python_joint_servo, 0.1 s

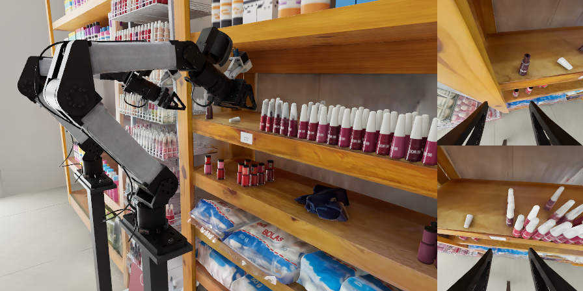R joints 4 50 54 -35 -2 -3, 298 -203 288, 85 10 -52, 13 -99 2, 59. L joints -32 49 46 -28 -20 -12, 280 126 259, 86 -12 -49, -14 -99 -1, 67. Camera -273 -844 379, 59 78 -23, 80 -60 0
right.servo_j([0.067, 0.878, 0.943, -0.616, -0.036, -0.051])
right.gripper.move(0.059)
left.servo_j([-0.553, 0.849, 0.798, -0.496, -0.357, -0.208])
left.gripper.move(0.067)

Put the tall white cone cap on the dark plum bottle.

right.servo_j([0.225, 0.875, 0.875, -0.472, 0.109, 0.020])
right.gripper.move(0.057)
left.servo_j([-0.596, 0.844, 0.668, -0.204, -0.386, -0.176])
left.gripper.move(0.065)
